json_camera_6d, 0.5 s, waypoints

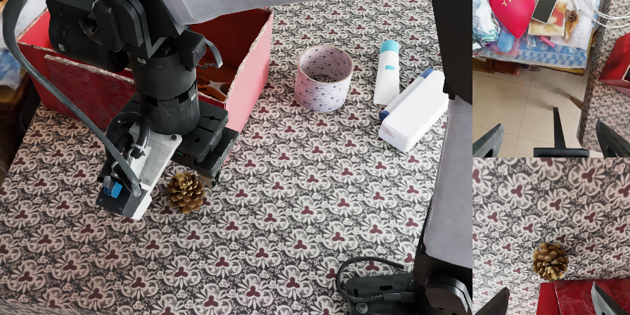R -64 10 577, 0 59 81, -90 -35 26, 78. L -463 -180 440, -5 12 99, 100 -8 6, 92. Camera 555, 0 -58 -82
{"right": {"position": [-0.064, 0.010, 0.577], "rotation": [-0.431, 0.728, -0.533, -0.903, -0.346, 0.256], "gripper": 0.078}, "left": {"position": [-0.463, -0.180, 0.440], "rotation": [-0.082, -0.990, 0.118, 0.995, -0.075, 0.063], "gripper": 0.092}}

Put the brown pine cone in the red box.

{"right": {"position": [-0.063, 0.044, 0.626], "rotation": [-0.424, 0.740, -0.522, -0.905, -0.334, 0.262], "gripper": 0.078}, "left": {"position": [-0.463, -0.180, 0.440], "rotation": [-0.082, -0.990, 0.117, 0.995, -0.075, 0.063], "gripper": 0.092}}
